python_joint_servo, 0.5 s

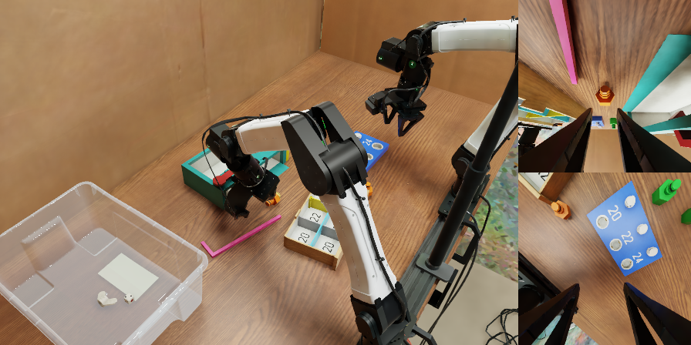R joints -12 78 59 -69 -5 -69, 223 -282 138, 4 8 -100, 84 -55 -1, 59. L joints -14 123 90 -51 29 -101, 393 64 60, -4 -50 -86, 100 -8 0, 33. Camera -44 666 779, 46 -60 -66, -79 -61 0
right.servo_j([-0.208, 1.357, 1.026, -1.212, -0.093, -1.197])
right.gripper.move(0.059)
left.servo_j([-0.251, 2.150, 1.572, -0.886, 0.515, -1.768])
left.gripper.move(0.033)

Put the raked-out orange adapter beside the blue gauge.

right.gripper.move(0.060)
left.servo_j([-0.247, 2.177, 1.587, -0.888, 0.515, -1.747])
